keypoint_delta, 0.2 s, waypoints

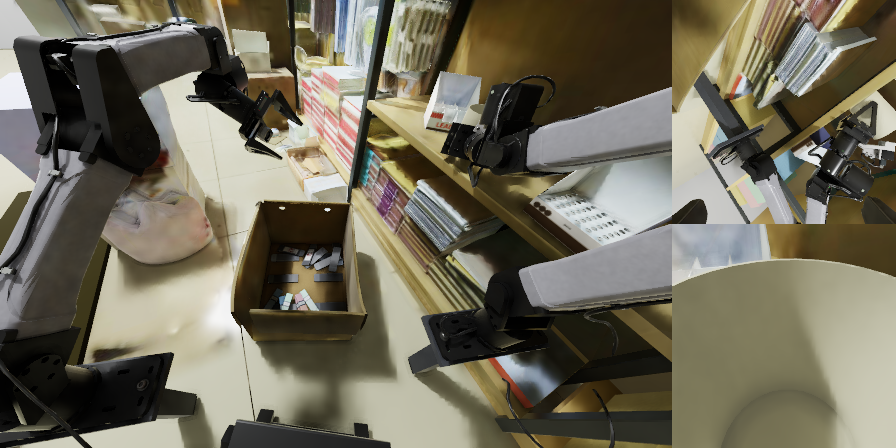R 354 247 504, 39 35 85, 91 -1 -41, 84. L -93 263 486, 86 49 -14, 44 -58 69, 91. Camera 277, 6 75 66, 100 -8 0

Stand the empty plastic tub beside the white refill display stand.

R500514495537504483463503517 L500501499503496504499503499
